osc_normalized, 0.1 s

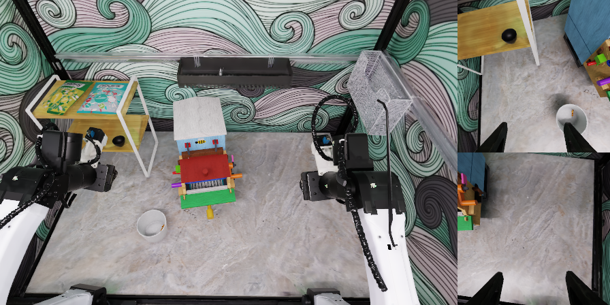R 255 -286 317, 58 8 -81, 14 -99 0, 65. L 290 281 311, 66 0 -75, -14 -98 -13, 60. Camera -124 -68 885, 65 1 -76, 1 -100 0

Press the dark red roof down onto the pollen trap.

[0.000, 0.000, 0.000, 0.000, 0.000, 0.000, -0.43, -0.022, 0.006, 0.007, -0.015, 0.016, 0.005, -0.30]
